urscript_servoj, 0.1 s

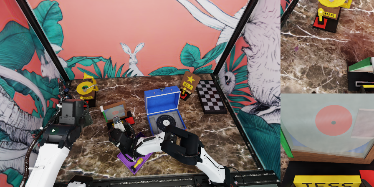R joints 69 134 79 23 46 22, 319 167 49, 89 28 -36, 32 -95 5, 63. L joints -8 55 58 -49 -17 -24, 276 309 238, 69 19 -70, 33 -94 8, 30. Camera -86 54 827, 63 -3 -78, -6 -100 -1
servoj([1.2096, 2.3302, 1.3834, 0.3980, 0.8018, 0.3862]) # right
rq_move(88) # right
servoj([-0.1453, 0.9538, 1.0073, -0.8604, -0.2983, -0.4143]) # left
rq_move(176) # left

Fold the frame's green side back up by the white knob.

servoj([1.2081, 2.3549, 1.3960, 0.4771, 0.8209, 0.3863]) # right
rq_move(195) # right
rq_move(175) # left
